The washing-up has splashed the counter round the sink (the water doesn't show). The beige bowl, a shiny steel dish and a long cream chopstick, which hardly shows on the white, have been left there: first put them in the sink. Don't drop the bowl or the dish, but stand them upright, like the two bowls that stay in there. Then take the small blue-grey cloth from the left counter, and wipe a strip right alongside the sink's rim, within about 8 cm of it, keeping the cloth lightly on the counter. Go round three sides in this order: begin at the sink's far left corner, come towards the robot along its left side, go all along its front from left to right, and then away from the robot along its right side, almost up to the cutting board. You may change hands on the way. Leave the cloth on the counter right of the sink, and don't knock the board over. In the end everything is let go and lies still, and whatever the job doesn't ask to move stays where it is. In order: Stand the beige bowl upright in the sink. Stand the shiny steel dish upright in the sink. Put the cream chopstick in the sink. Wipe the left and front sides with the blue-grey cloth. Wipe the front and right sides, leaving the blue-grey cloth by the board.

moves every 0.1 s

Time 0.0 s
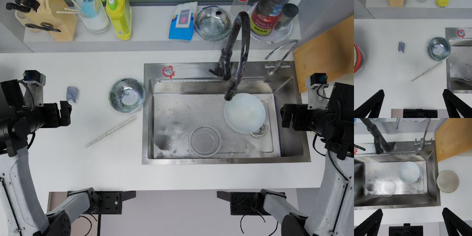C576 R591682301500588548600500499095 L413682301498588548600501502095

R507512502497500498488 L505513503498495497488
R514523504494500496488 L511527507496490493488
R525543507488500493481 L520548513494481487481
R534556510485500490487 L525557518495474484487
R540564511483500488481 L527562523497469481481
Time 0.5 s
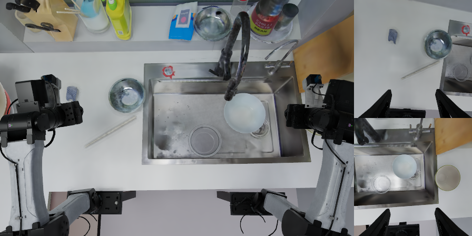C576 R597696303504593536600496498068 L420700303503593537598490517068

R543565512483500486487 L526561527499466479487
R545562513484500485481 L526561531502464478481
R546561514484500485487 L528563533504465477487
R546561513484501485481 L531563534506466476481
R546561512483502485487 L532561537508467475487
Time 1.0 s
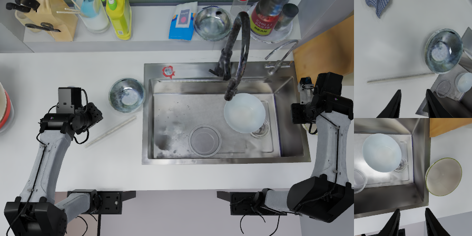C576 R612723308518598512598482499037 L430731308510594534579472555038

R540552508485502486493 L529549536510472478493
R535542506488502488500 L525538535512476480500
R523523501493501491500 L517516529511484486500
R514509498496500493500 L511501523510490491500
R507502496497499496500 L506493517507495494500
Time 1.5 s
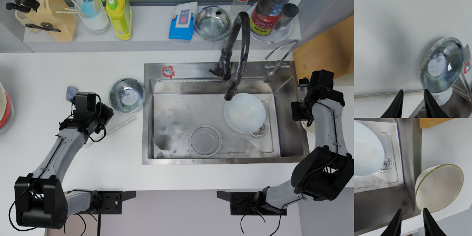C576 R621736312528596502596472498034 L436744316516588544558456568034

R504501494496499497500 L505495509504497496500
R503502493496499498500 L504498504501499498500
R502502492496499499500 L503499502
R501502493496500499500 L503500501
R500502494497500500500 L502500500
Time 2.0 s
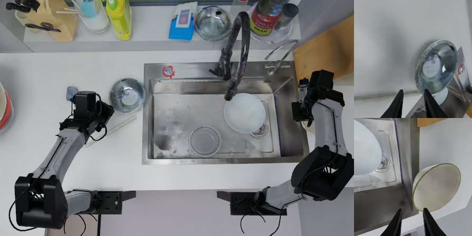C576 R622736311530595501595470499034 L437743317517587546556453568034

R501502496
R500502497
R499502497
R499502498
R499501498
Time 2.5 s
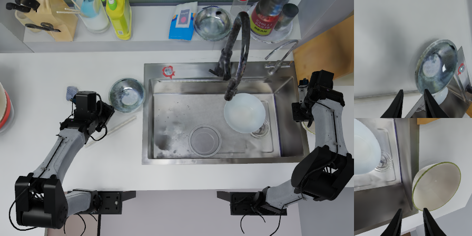C576 R622736311530595500595470500034 L437744317517587546556453568034

hold
hold
hold
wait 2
R503511501 L506508508
R506521502 L512516516
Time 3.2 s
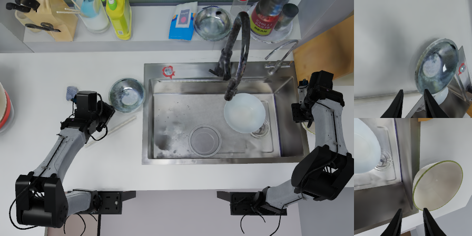C576 R622738309530595499595470500034 L439745318518588545557454568034

R509530503 L513524521
R511531506 L509524522503499500500
R510523510504499499500 L503516521505498500500
R509515512505499498500 L500509519505497500500
R507506512505498498500 L499503513505498500500
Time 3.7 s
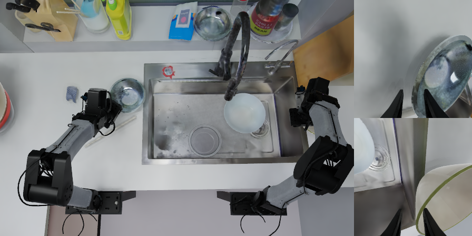C576 R625749308529596496596471500034 L443755323519588543557454568034

R504502510505498499500 L498501509504498501500
R503500508504499499500 L498498507503498501500
R502500507503499499500 L498500504
R501499507 L497500503
R501499506 L497500503
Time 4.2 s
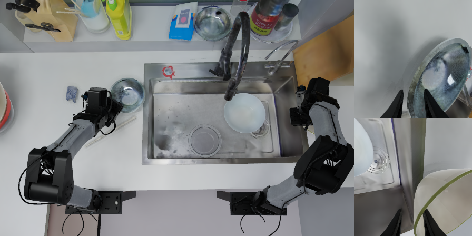C576 R626749309530595498595470500034 L443754324519587546556452568034

R500499505 L497500502
R500499504 L498500502
R500500502501500500466 L499500501500500501465
R499499501501500500466 L499500500500500500465
R499499501500500501486 L500499500500500500486
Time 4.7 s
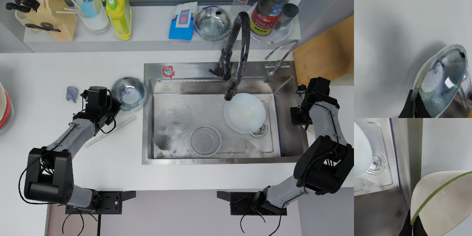C576 R627749310531595499595469500003 L442753326518586548555451567004

R498500500 L499505493
L499503494
L499503494
R499493501 L499497494
R499486501 L499490494
R499473501 L499477495
R500462501 L499465496
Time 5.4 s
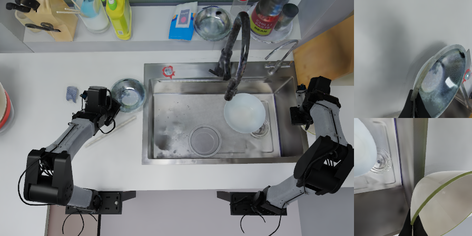C576 R625747310527596498596473501003 L442752324517588544556454569004

R504464502502500497497 L500467500
R505471502502500496497 L501472505504501499496
R505478500502500496497 L501481506505501499496
R506479501503501495497 L501485507505500499496
R507479504504501495497 L501484509506500499496
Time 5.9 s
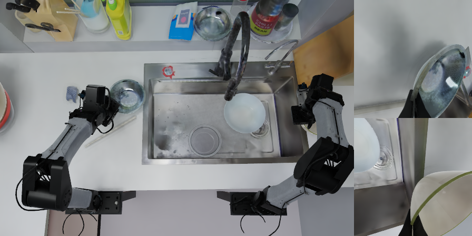C576 R624744309525597496597475501003 L442749322517589542556457570004

R508479505505501494497 L502484510506500499496
R508480505505501494497 L502485509506500499496
R507485503503501495497 L501487509505500499496
R506492501501500496497 L501491507504500499496
R504499499 L501495505
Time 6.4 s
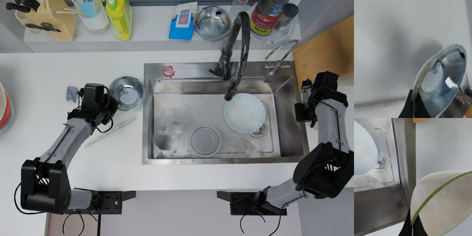C576 R626739311529596500596471500003 L442745324517588545556454569004

R501502498 L501498503
R500503499 L501499502
R500503499
R500503499
R499503499
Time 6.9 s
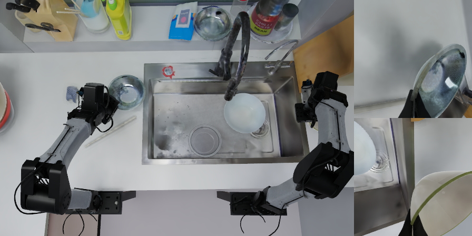C576 R626739311530595500595470500003 L442745325517587546556452568004

R499503499
R499503499
R499503498
R499503499
R488503497 L513502497499502500496
R477503496499498500497 L528502496499505500496
R457503495500497500497 L551504493499509500496
R443499496502496500497 L565505492500510500496
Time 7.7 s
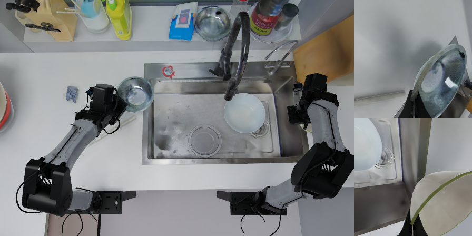C576 R621741309530595497595470504003 L450744323521587545560452564004

R438503496504497499497 L571512493500509500496
R439510495504498499497 L571520494499507501496
R447527493503500499497 L567532495498504502496
R454539493503501499497 L564537496499501502496
R465549496504503499497 L560543496499499502496
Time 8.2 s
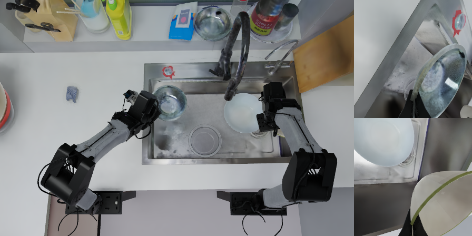C576 R593750304530595500594470515003 L484752318529587540571453552004

R471556500504503499497 L558546495500497501496
R484564500504505499497 L553553499501494501496
R493569498504506500497 L549558502501490501496
R506568494505509500497 L538566511501485501496
R513566495505510500497 L529571517502481501496
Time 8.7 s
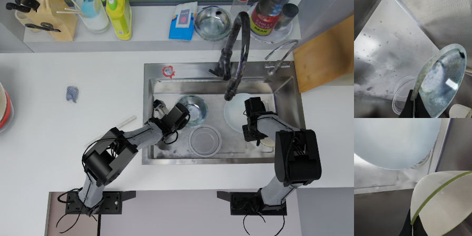C576 R588775299530595498595470512003 L507773317527588540569454555004

R519564496506511500497 L517576521502479501496
R521563496506511500497 L509580520502479501496
R515554499506508500497 L501572514502484501496
R509545502505505500497 L497563508502488501496
R503531506505503500497 L494546503501492502496
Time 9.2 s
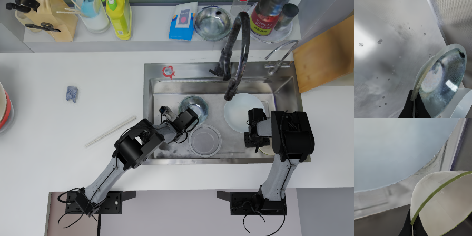C576 R595795295530595496595470502003 L512798322520587545559453566004

R501523506504502500497 L495534502501495502496
R500514505503501500497 L495522500501497502496
R500509503 L493517498501497503496
R500506500 L491516496500498504496
R500506498 L489517494499498505496
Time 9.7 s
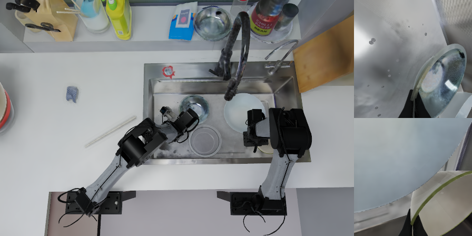C576 R595800298530595501595470501003 L513802324521586547556450566004

R500506496 L489518493499498505496
R500505495 L489518493499498505496
R500503496499501500537 L490515493499498505534
R499501497499501501537 L492509495499499503534
R499501497499501501525 L495504497499499502524
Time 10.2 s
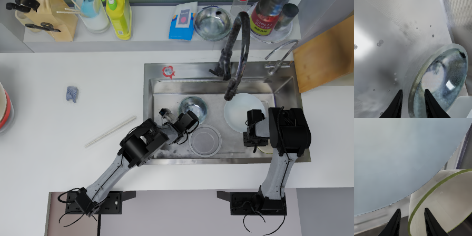C576 R595800297531595501595469500038 L512805323518586548556451567036

R498501497 L495503497
R498501497 L496503497
R498501497 L496503497
R498501497 L496503496
R498501497 L496503496
R498501497 L496503497
R498501497 L496503497
R498501497 L497503497
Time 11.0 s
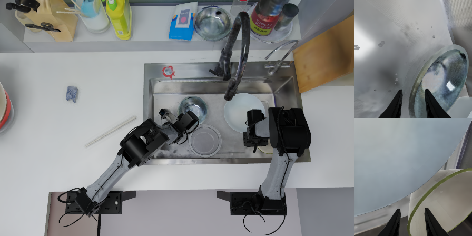C576 R595800297532595500595468500039 L511805323517586548556452567037

R498501497 L497503497
R498501498 L498502498
R499501498 L498502499
L498502499
L499501499
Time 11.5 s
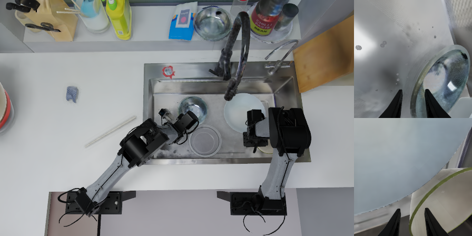C576 R595800297531595500595469500039 L511806323517587547556452568037

L499501498
L499502498
hold
hold
hold
R499487499 L497487496
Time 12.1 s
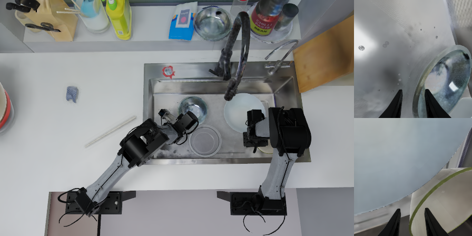C576 R595800297530595500595470500039 L511806323516587547556453568037

R498474499 L494474492
R497451500 L491454488500502500500
R496432507 L497432491502503497500
R496422502503502503500 L506427495500514498500
R496422491500504506500 L512433495498524501500
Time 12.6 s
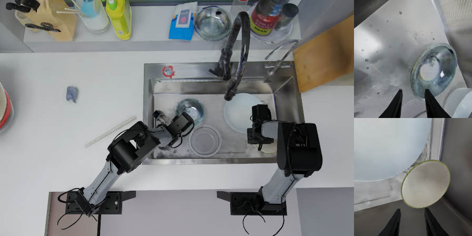C576 R595780298529596503596471498039 L505792316516589543561457566037

R497425478497507509500 L509446493495534505500
R498426472496509511500 L502454488493538509500
R497428466497513513514 L494451489492540510500
R496429460498516515514 L491443490493542509500
R494433453499519516520 L482433490494543508500
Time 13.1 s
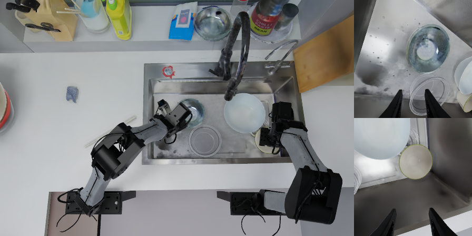C576 R596753289516599501597484482055 L504777312521595524588471538037

R494436449499521517513 L473428488495544508500
R492446455500519515507 L459430486495544509500
R491455462500516513500 L451434484495545510500
R490472475500509509500 L443444482496545510500
R492483487500504506500 L440451480496546510500
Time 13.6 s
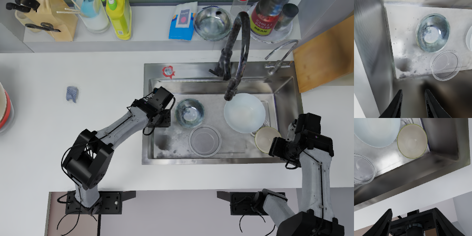C576 R596736274502600498592498460065 L486756309517598508598483493037

R494490496501501503500 L437461479497546509500
R497491501 L434468479498547509500
R499491504503500500500 L429477478499547508500
R500491505504500500500 L425483478499547508500
R500492505504500499500 L423487480501546508500
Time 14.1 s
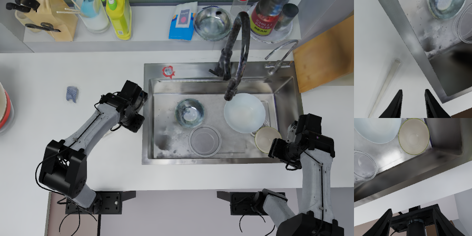C576 R595735273500600498592500460065 L458748303508600497585491448037

R500495503 L423488483503546508500
R500497501 L435489487504541507500
L447490491504537506500
L470491496504527503500
L486491498503518502500
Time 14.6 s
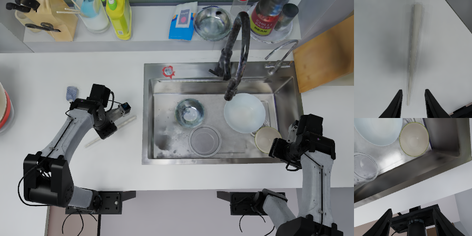C576 R595734274500600500591500460065 L435748299500600496559497420037

L496491500503511500500
L499490501503506500500
L500490501503504499500
L500490501503502499500
L500492500
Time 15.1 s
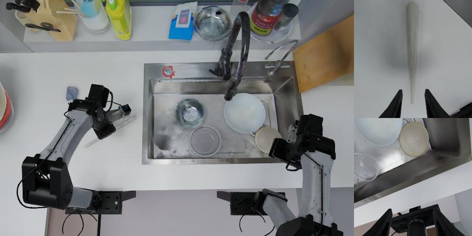C576 R595734274500600500591500460065 L435746299499600498553499415037

L500495500
hold
hold
hold
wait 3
L499515500
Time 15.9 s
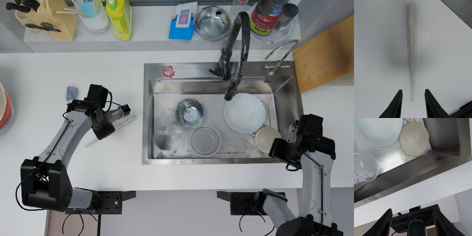C576 R595734274500600500591500460065 L435745299499600498553499415037

L497530500
L497540500
L499542503
L502533507
L502525509503501499500
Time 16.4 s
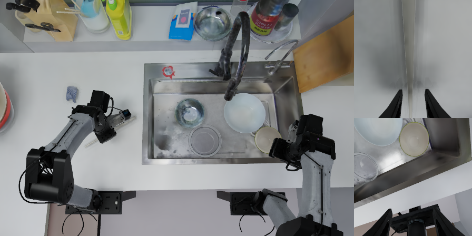C576 R595734274500600500591500460065 L433756297499600496554497416037

L502516508
L502512505
L501510502
L501509500
L501509498
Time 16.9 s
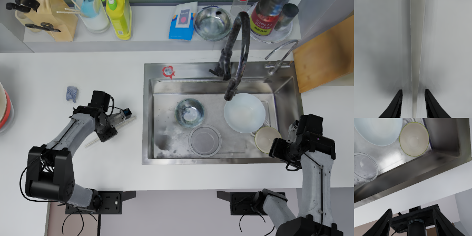C576 R595734274500600500591500460065 L434759299499600500554500416037

L501508498
L501507498
L501506498
L501506498499500500462
L501506497498500500462
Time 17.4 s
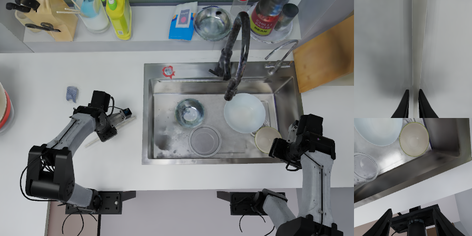C576 R595734274500600500591500460065 L434759300499600500553501415012

L501505496498500500484
L501506495498500500492
L501505495498500500492
L501505495498500500492
L501499496
L501492496
L500479496
L500466496
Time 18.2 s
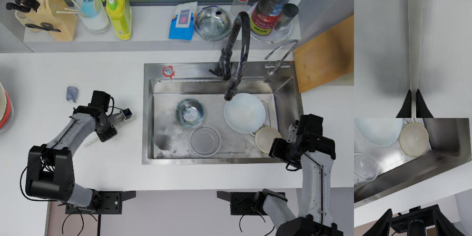C576 R595734274500600500591500460065 L434758298499600498553499415008

L501467498
L501472503
L501480503
L501485503
L501485505
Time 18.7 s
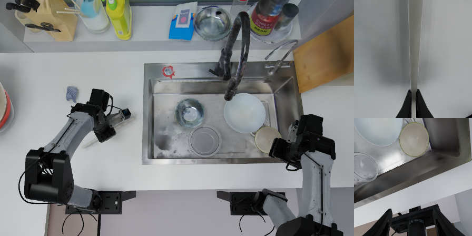C576 R595734274500600500591500460065 L433754297499600495553496415008

L502485506504500500492
L502486507504500500492
L501490505
L500496502
hold
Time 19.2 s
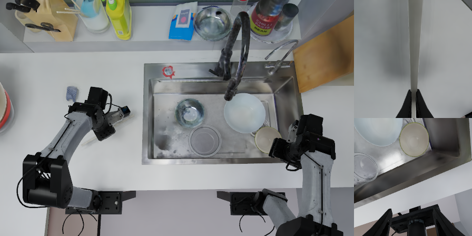C576 R595734274500600500591500460065 L434751299499600499553499415008

hold
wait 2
L513500503500493500492
L525499507500486500492
L546497512500474501492
L558498516499464501492
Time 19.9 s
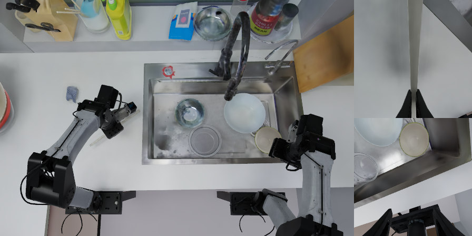C576 R595734274500600500591500459065 L444748301500600501563500422008

L565502516497457501492
L564504515497452501492
L563509514496449502492
L563514513496448502492
L562529513496450502492
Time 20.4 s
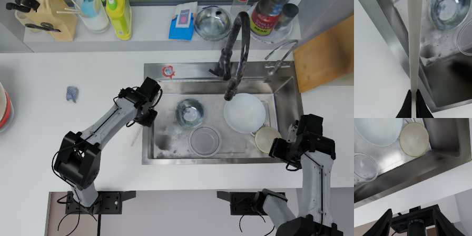C576 R595734274500600500591500459065 L474749309500600500593500463008

L560542513497452502492
L549561511497459502492
L541573511498465502492
L528582508500472501492
L522585507502478500492
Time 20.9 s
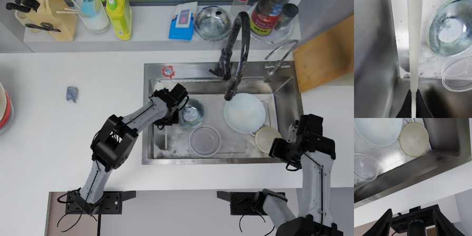C576 R595734274500600500591500459065 L492773312498600496600502505008

L512587501503484499492
L505590497503488498492
L499584494503492498492
L498577495503495499492
L500557499503498498492
